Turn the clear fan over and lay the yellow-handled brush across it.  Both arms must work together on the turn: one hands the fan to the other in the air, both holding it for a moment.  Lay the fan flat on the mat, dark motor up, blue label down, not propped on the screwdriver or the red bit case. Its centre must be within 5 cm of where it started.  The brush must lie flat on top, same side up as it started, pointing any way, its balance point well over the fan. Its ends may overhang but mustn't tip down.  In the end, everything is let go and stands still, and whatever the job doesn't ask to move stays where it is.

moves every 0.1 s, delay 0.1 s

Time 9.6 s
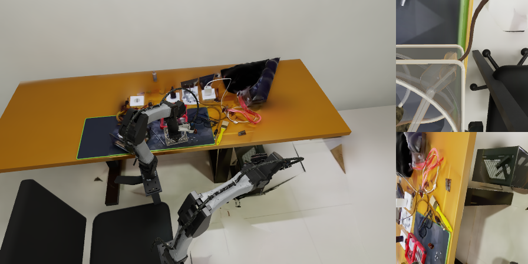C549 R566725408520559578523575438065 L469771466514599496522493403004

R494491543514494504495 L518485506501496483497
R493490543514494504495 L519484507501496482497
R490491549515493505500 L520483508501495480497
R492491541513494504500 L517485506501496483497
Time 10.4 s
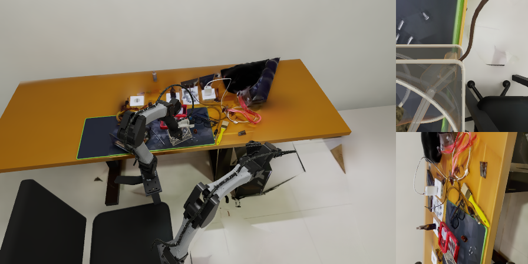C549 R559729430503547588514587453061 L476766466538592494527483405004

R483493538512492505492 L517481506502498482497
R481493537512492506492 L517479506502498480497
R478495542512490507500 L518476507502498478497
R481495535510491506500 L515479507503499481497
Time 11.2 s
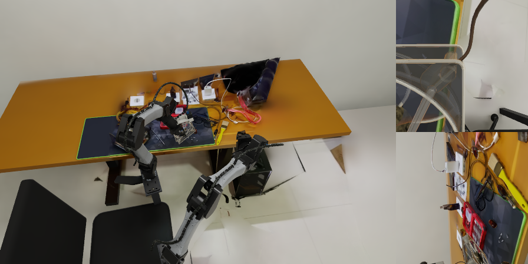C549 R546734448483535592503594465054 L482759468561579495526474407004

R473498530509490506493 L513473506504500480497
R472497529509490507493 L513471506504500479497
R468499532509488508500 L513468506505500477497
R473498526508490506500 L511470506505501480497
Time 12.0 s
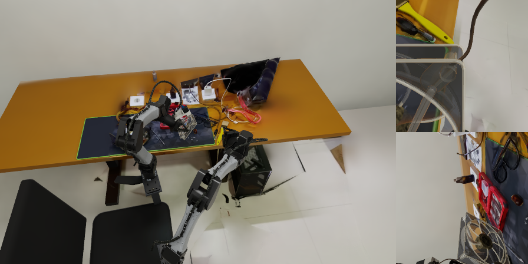C549 R528741462462524589489595470043 L486750469580559497521468408004

R468502520506489506500 L507466503506503479497
R466501518506488506500 L506464502507503478497
R463501519507487507500 L504461502508503477497
R468501516506489505500 L504465501508503480497
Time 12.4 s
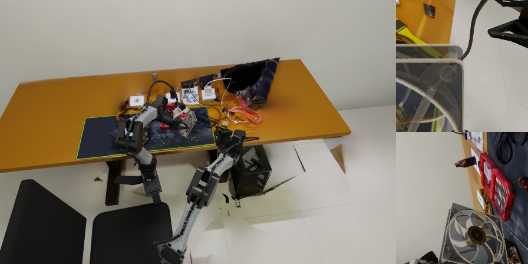C549 R520744467453520586484594470043 L486745470587549498517466407004

R469503514505489505493 L504466500508504481497
R473501511505490504493 L503468500507504482497
R476499510506491503500 L501470500507503483497
R477499508505492503500 L501471500507503484497
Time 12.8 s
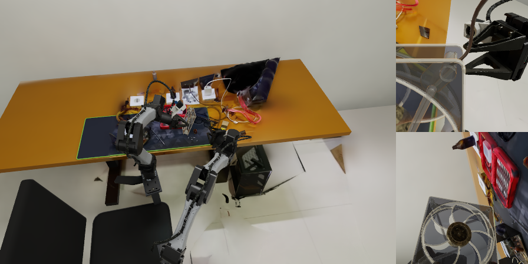C549 R510748471443515581480593468037 L487739470593537498512466407004

R479499507505493502500 L501473499507503486497
R483498507505494501500 L501474499507503487497
R486499506505494501500 L500476500507503488497
R487500505505495501500 L500478500507503489497
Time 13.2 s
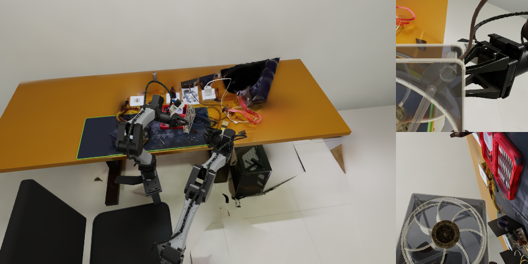C549 R505749472439513578478592467037 L487736469595531498509466406004

R487500505504495501500 L499479500507503490497
R487500505504495500500 L499479500507503490497
R487501504504495500500 L499480500507503490497
R490500504504496499500 L500481500507503491497
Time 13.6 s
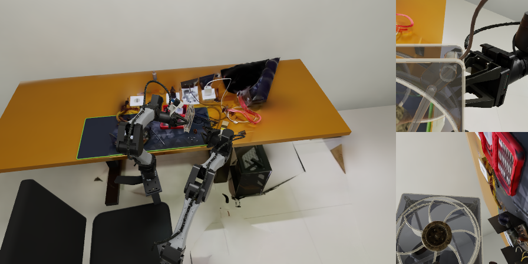C549 R503750472436512576477591466037 L487734469596527497507466406004

R492498504505497499500 L500483500507502492497
R495497503505497499500 L500484500507502493497
R495497503505497499500 L500484500507502493497
R495499503504497498500 L500484500507502493497
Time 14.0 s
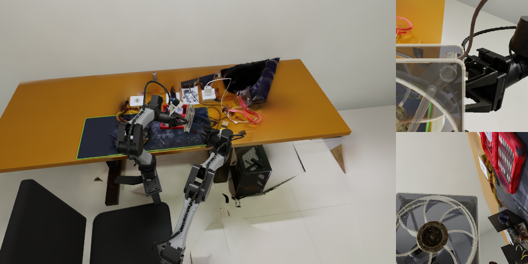C549 R502750472436511576476591467037 L487734469597526497506466406004

R495499503504498498500 L500486500506502494497
R496498503504498498500 L500490500504502496497
R497498502503499498500 L500495500502501498497
R499498501 L500497501
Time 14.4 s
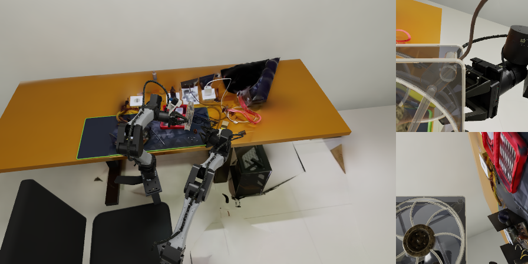C549 R501750473435510575477592468037 L487731469598521496503470405004

hold
hold
hold
hold
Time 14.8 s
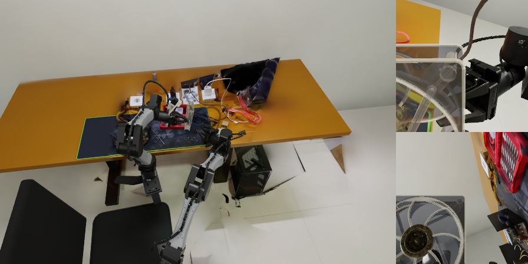C549 R501749473434509575478593469037 L487730469598520496502470405004

hold
hold
hold
hold
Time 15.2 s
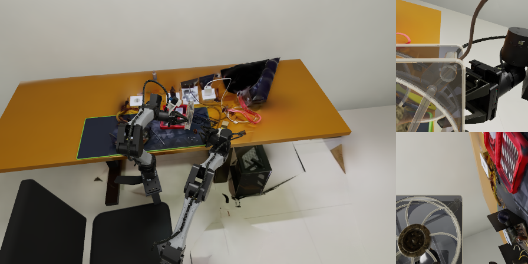C549 R500749473434509575479593470037 L487730469598520496502471404004

hold
R498500502
R495499504
R487500508
R480500513
R474500516
R475502517
R480505515498501502500
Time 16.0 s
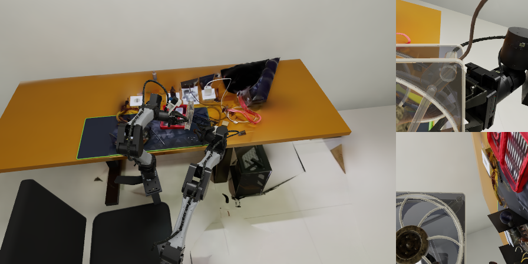C549 R492747477433509573481594471037 L487730469598520496502471404004

R487505511497502503500
R492504508497503503500
R494502507498503502500
R493501506498502502500
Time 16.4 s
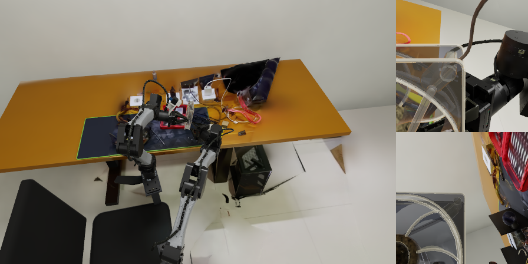C549 R488748479433509574480593470037 L487730469598520496503471404004

R491501505
R491501504
R493501504
R495501503
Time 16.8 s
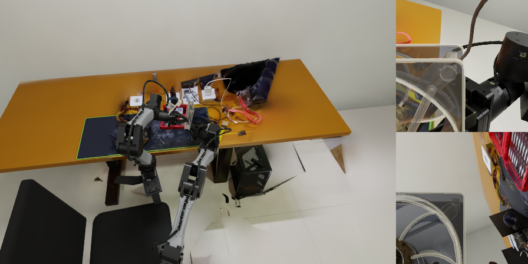C549 R486748480433509574480593470037 L487730469598521497503471404004

R496502502
R496502502
R496502501
R496503501
